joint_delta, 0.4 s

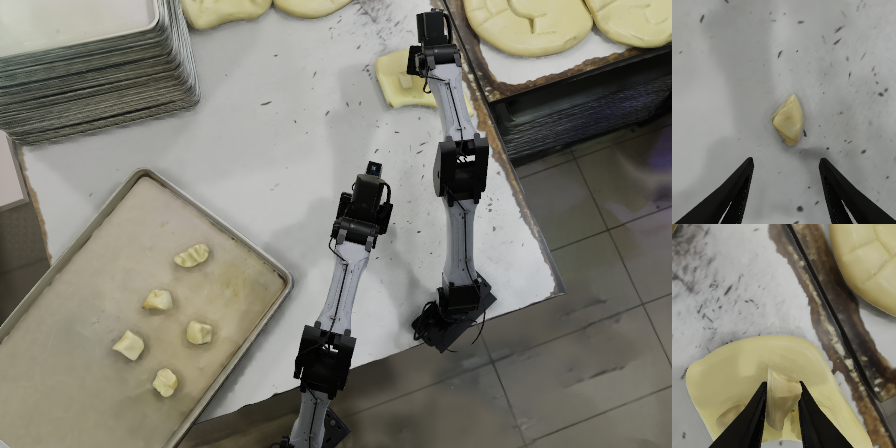R joints -36 141 127 -51 8 12, 450 -594 67, 25 -36 -90, -78 -63 3, 33. L joints -57 129 109 -42 1 0, 295 -238 80, 24 -40 -88, -85 -53 1, 68. Camera 96 46 1459, 15 -15 -98, -68 -73 0

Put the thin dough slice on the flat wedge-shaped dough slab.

R501516500524481492516 L497517510514491496501
